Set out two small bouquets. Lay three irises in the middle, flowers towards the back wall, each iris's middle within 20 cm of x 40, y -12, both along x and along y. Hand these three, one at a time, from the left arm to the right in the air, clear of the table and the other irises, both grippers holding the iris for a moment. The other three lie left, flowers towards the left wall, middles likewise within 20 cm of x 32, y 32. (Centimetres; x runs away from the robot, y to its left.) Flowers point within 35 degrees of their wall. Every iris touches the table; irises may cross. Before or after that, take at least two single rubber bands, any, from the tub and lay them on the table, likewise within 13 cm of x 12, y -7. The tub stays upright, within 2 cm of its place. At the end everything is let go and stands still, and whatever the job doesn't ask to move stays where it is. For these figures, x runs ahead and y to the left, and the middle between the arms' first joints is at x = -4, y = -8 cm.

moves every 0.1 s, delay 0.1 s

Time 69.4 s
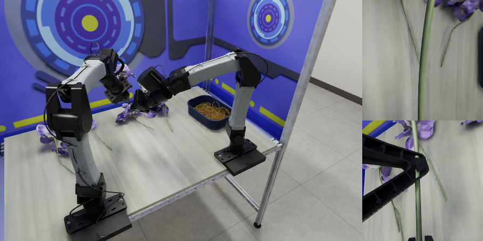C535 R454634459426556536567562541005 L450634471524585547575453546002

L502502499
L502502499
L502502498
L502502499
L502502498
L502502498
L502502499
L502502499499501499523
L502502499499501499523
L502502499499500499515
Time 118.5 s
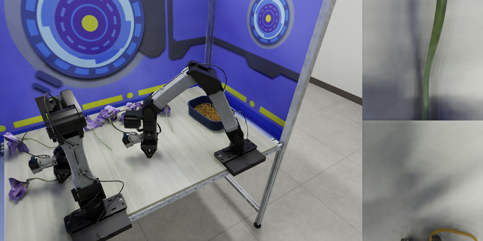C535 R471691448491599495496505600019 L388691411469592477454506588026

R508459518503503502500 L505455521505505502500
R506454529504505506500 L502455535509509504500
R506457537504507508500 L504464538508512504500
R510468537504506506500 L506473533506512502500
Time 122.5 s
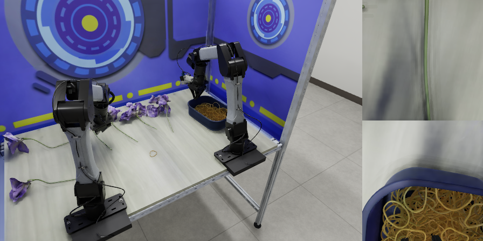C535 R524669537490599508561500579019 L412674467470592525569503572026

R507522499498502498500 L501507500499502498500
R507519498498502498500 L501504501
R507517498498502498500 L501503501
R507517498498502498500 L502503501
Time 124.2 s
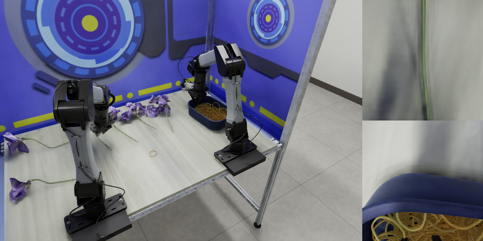C535 R525679536491599505563501578019 L413676467471592525571503571026

R502500501
R502501501
R502501501
R502500501
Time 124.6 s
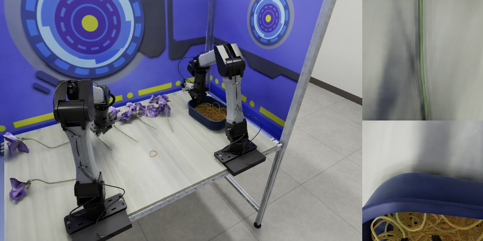C535 R526679536491599505563501578019 L413677467472593525571503570026

R502500501
hold
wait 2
R499506502 L497504503500498500500
R495511504501500499500 L495508505500496500500
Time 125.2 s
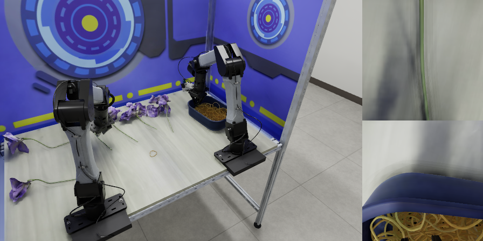C535 R526679537491599505563501578019 L413677467472593525571502570026

R494518504501500498500 L493515507500494500500
R494521502 L492518509501494501500
R496515500 L494512507501494501500
R495512498 L494511503500495501500
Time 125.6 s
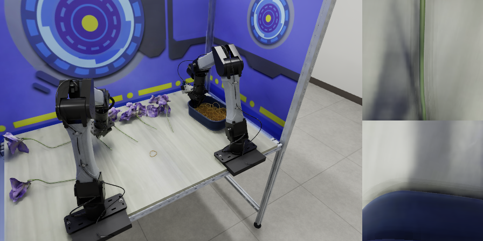C535 R525685539492599507564500577019 L411683469472593523569503572026

R495509498 L494510503501496501500
R494510498 L494511503501496502500
R495510496 L495512499500496502500
R495508496 L496510497499497502500
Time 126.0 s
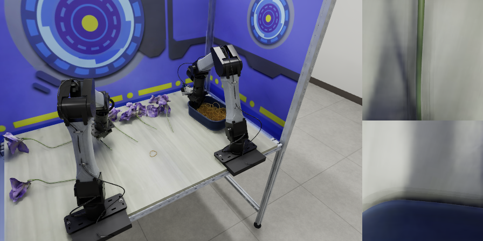C535 R525687540493599507564499577019 L410686471472593524567501574026

R495507496 L496508497499497502500
R495506495 L496508497499497502500
R495506495 L496509497499497502500
R495506495 L495510497499497502500
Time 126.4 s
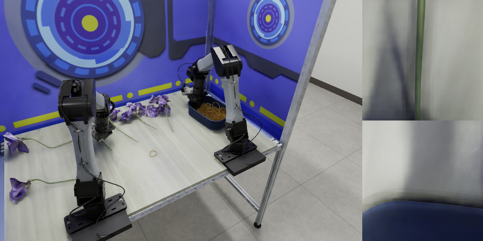C535 R525687540492599508564499576019 L410689472471593524567501574026

R495506495 L495508497499497502500
R495506495 L496505496
R496506495 L496502496
R497505496 L496502496
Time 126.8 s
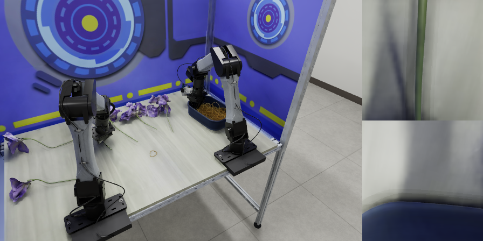C535 R525688540494599509564497577019 L410691472471593524567502574026

R497505495 L497502496
R497505495 L497502496
R497505495 L497502496
R497505496 L497502496
R497505495 L497502496
R497505496 L497502496
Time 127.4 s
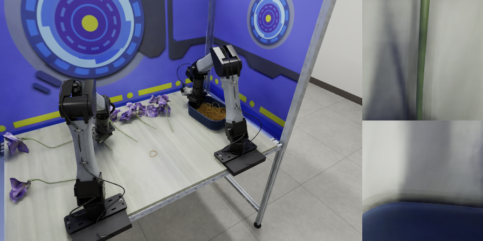C535 R525688540494599509564497577019 L410691472471593524566502575026

R497505495 L498502497
R497504496 L499502497
R497504496 L499502497
R497505496498498500488 L499502497499500500473
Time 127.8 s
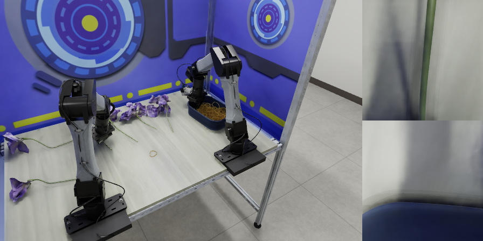C535 R525688540494599509564497577019 L409691472470592523565502576026

R497505496498498500488 L499502497499500500474
R497505495498498500495 L499502497499500500492
R497504495 L500502498
R497504495 L500502498
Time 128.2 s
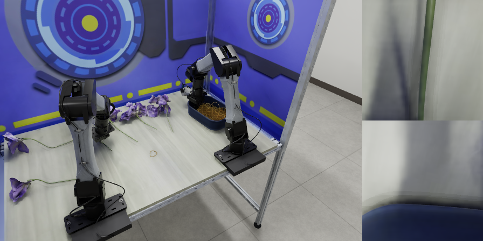C535 R525688540494599509564496577004 L409691471469592523565503576000

R497504495 L500502498
R497504495498499501496 L500502498
R497504495 L500502498
R497504495 L500502498
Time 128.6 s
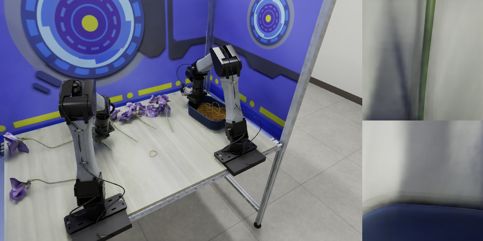C535 R525688540495599509564496577001 L409691471469592523565503576000

R497503494 L500502498
R497503494497499501500 L500502498
R494491501500499502500 L499498497
R491477509502499503500 L498495497499499499500
R488469514504499504500 L498493496
R489461513504499504500 L496481497500497499500
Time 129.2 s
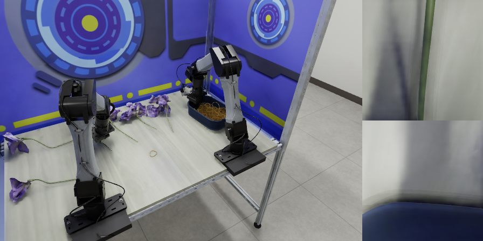C535 R524687540495599509564497577000 L409691471469592523565503576000

R492457508502499504500 L494470497500496499500
R495449502501499504500 L494453501503496499500
R495441501501500504500 L495436511507497500500
R495439502504500505500 L497420519511496501500
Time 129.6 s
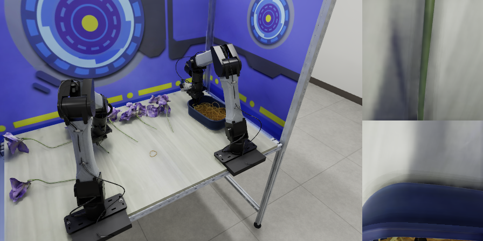C535 R525679539497600503564500577000 L408688464470595511562510578000

R493450507507500506500 L498432524514497501500
R495452504507500507500 L498431522514496502500
R495460503506500506500 L499438515510495501500
R495465505507500506500 L499439516510494502500
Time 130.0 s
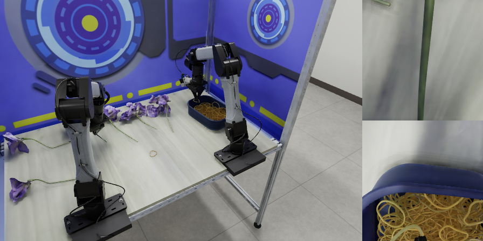C535 R525671538498600501564501577000 L407674465470595511559509580000

R494469507507500506500 L499443517512494502500
R495471506507500506500 L499450514511495502500
R495471506507500506500 L500457512510496502500
R495472505507500506500 L501459512510497503500
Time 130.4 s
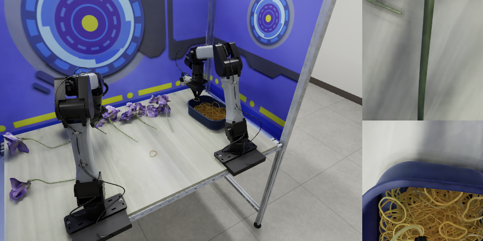C535 R525670538497600501564501577000 L407665467470595511555508583000

R495472505507500506500 L501462511510497503500
R495472505507500506500 L501463511509497503500
R495472505506500506500 L501463510509497502500
R496472504506500505500 L500463511509497502500
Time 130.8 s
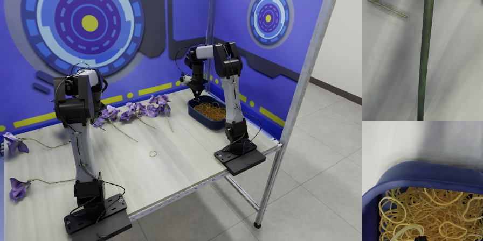C535 R525669538497600501564501577000 L406661467469594510552508585000

R495472505507500505500 L501466510509497502500
R495472506507500506500 L501470510508498502500
R495472506507500506500 L502474509507499502500
R495472505507500505500 L502476509507500502500
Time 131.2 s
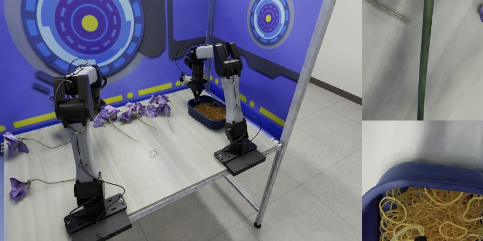C535 R525669538497600501564501577000 L406657467468594511549507587000

R496472505507500505500 L501478509507500502500
R496472505507500505500 L501478509507500502500
R495472505507500505500 L502478509507500502500
R495472506507500505500 L502478509507501502500
R495472506507500505500 L502478509507501502500
R495472506507500506500 L501478509507501502500
R495472506507500505500 L502478509507501502500
R495472505507500505500 L502478509507501502500
R495472506507500505500 L502478509507501502500
R495472506507500505500 L502478509507501502500
R495472506507500505500 L502478509507501502500
R495472506507500505500 L502481507506501502500
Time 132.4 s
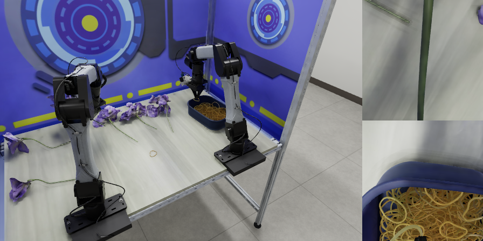C535 R525669538497600501564501577000 L406656468468594512548506587000

R495472506507500505500 L502485504504501502500
R496476504506500505500 L503489502503501501500
R497485502503500504500 L503491501
R499495500 L503492501
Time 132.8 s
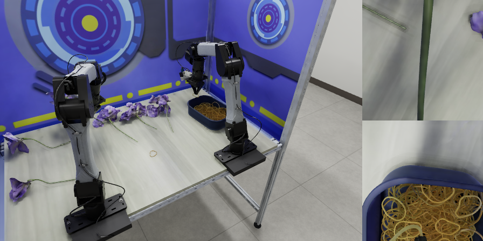C535 R524663540493600507564499577000 L405654469467593514548504587000

L503492501
L503491500
L503492501
L503492501
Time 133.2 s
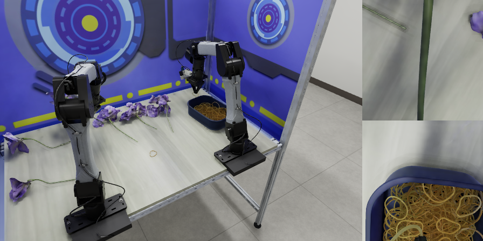C535 R523662539492599507564500577000 L405654469467593514548504587000

L503492501
L503492501
L503492501
L503492500
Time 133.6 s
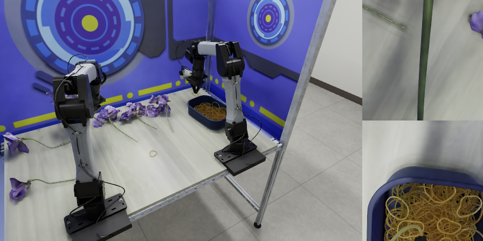C535 R523662539492599507564500577000 L406653469467593514548504587000

L501494500
L500497500
hold
hold
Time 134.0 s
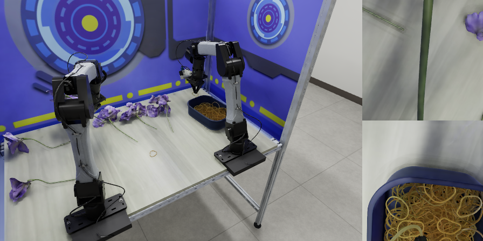C535 R523662539492599507564500577000 L406652470466593516549503587000

hold
R496502490500498499500 L496500495500496500500
R491502480500496499500 L492500490500492500500
R488502466500495499500 L487500484500486500500
R485500457500494500500 L483501479500483500500
R486497461501495500500 L481504479499482500500
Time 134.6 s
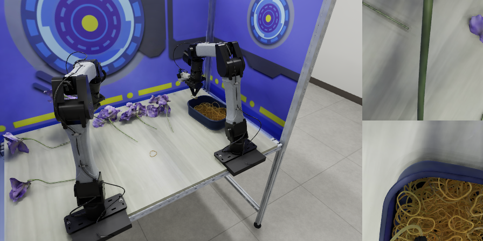C535 R520663533493600504559501581000 L406650468465593515544502590000

R487498462501496500500 L479507476499481500500
R486500461501496500500 L479510474498481500500
R486502457501496500500 L479511471497480499500
R491501470 L484510477497485499500
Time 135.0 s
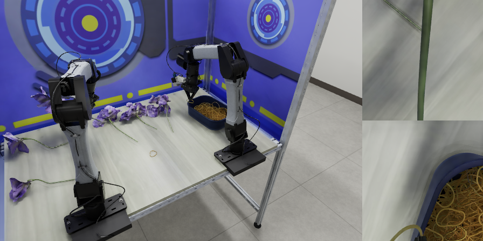C535 R515662520492600504552501586000 L401649463463592511528500596000

R492501470501499499500 L485510477497485499500
R491502467501499499500 L484511475497484499500
R488503459501497499500 L481511472497481499500
R493501472 L485511477497485500500
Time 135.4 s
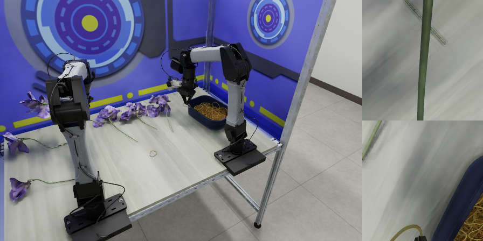C535 R510662509491600503546501589000 L396649458462592506514499599000

R494502473501499499500 L486512478497485500500
R492503469501499499500 L486514476496484499500
R489504460501497499500 L483515473496481499500
R494502472 L487514478496485499500
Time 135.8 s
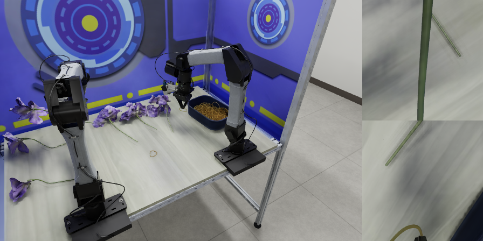C535 R505662499491600502541502591000 L393649454462592500499499600000

R495502473502500499500 L490518480497485499500
R493503469502499499500 L491523481497484499500
R489504461502497499500 L489527479496481499500
R495504474 L491522483497485499500
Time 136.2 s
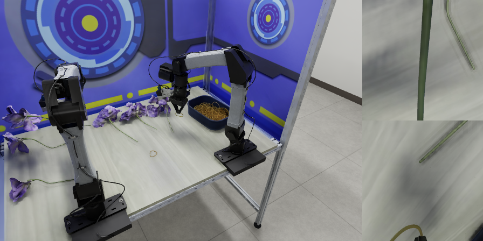C535 R501662488490599501535502594000 L390652450462593495485500599000

R496508476502500499500 L491527485497484499500
R495512472502499498500 L492533485496483498500
R492515465502497498500 L492538483495481498500
R492521466502497498500 L492543483494480498500
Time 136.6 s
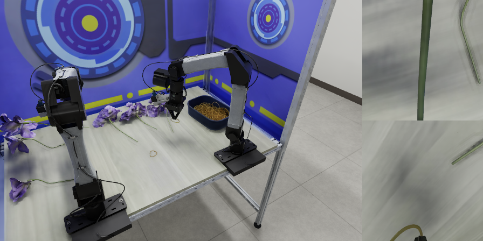C535 R496663477489599501529503596000 L388655448463593492471497596000

R494528470502498497500 L493547483494480497500
R496534471502498496500 L493547482494479497500
R498541474501498494500 L494548482494482497500
R500544477501498494500 L496550483494484497500
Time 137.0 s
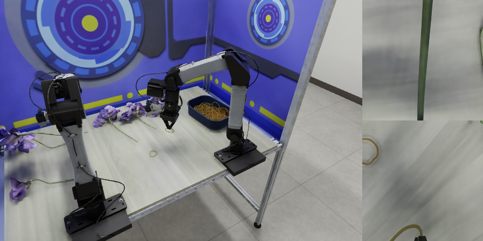C535 R491669466487599500521503598000 L386663446465593486455497589000

R502545480502498494500 L498552482493487497500
R506533487502500495500 L499542483493490496500
R508531492502501495500 L500541483493493496500
R507530495502501496500 L500542485494495497500
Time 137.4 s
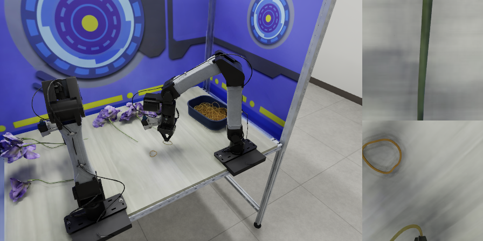C535 R489679459489599498517504599000 L385672446467593482446497584000

R507533494502500495500 L501545484493496496500
R510532495502500495500 L502543482492496496500
R510525497502501495500 L502536482492496496500
R511521499502502496500 L502532483493497496500
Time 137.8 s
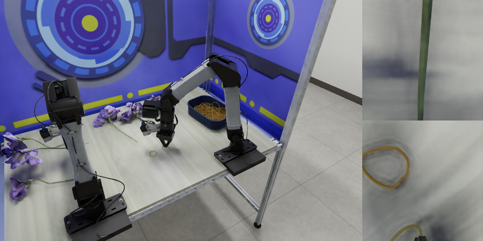C535 R488686457489599498515504599000 L385679446467593482444496583000

R510520500502502496500 L502531483493497496500
R511520500502502496500 L502531483493497496500
R511520500502501496500 L502531482493497496500
R511519500502501496500 L502531482493498496500
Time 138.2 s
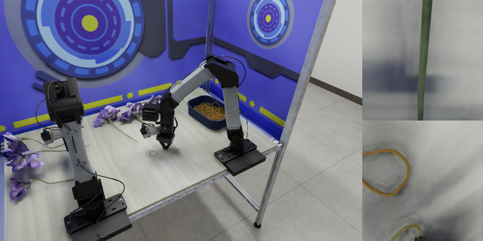C535 R487689457489599498515504599000 L385683446467593482444496583000

R511519500502501496500 L503530482493498496500
R511517501502501496500 L503528482493498496500
R512514501502501496500 L503525482493498496500
R511512501502501496500 L503523482493498496500
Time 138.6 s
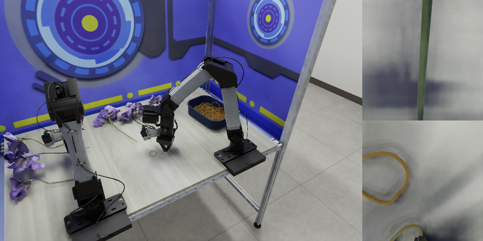C535 R487691456489599498515504599000 L385685446467593482444496582000

R511511501502501496500 L503522483493498496500
R511511501502501497500 L503522483493498496500
R510511501502501497500 L502517486494498496500
R511511501502501497500 L502512489496498497500
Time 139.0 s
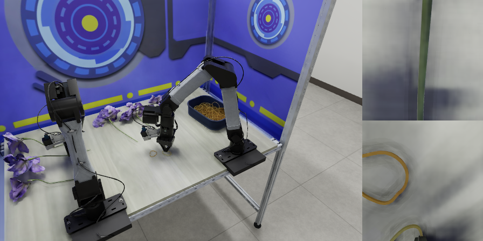C535 R488692456490599498515504599000 L385688444469593479443499582000

R510510501502501497500 L502512490496498497500
R510510501502501496500 L502512491496499498500
R510510501502501496500 L502512491496499498500
R510510501502501497500 L502512491497499498500
R510510501502501497500 L502511491496499498500
R511510501502501496500 L502511490496499497500
R510510501502501496500 L502511490496499497500
R510510501502501497500 L502511491497499498500
R510510501502501497500 L502511491497499498500
R511510501502501496500 L502511490496498497500
R510510501502501496500 L502511490496499497500
R510510501502501497500 L502511491497499498500
R510510501502501497500 L502511491497499498500
R510510501502501496500 L502511490496499497500
R510510501502501496500 L502511491496499497500
R510510501502501497500 L502511491496499498500
R510510501502501497500 L501511492497498498500
R510510501502501496500 L501511492497499498500
R511510501502501496500 L502511491497499498500
R510510501502501497519 L502512491496499497500
R510510501502501497519 L502514491496499497500
